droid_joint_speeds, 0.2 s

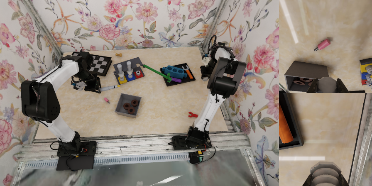R joints -24 119 94 -58 0 -25, 387 -473 69, 11 -5 -99, 0 -100 5, 35. L joints -12 98 76 -65 15 -102, 302 190 118, 0 -26 -97, 100 -1 0, 27. Camera -183 -39 834, 53 0 -85, -5 -100 -3

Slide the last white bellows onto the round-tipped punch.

[0.01, -0.01, 0.00, 0.00, 0.00, 0.01, 1.00, 0.00, 0.00, 0.00, 0.00, 0.00, 0.00, 1.00]
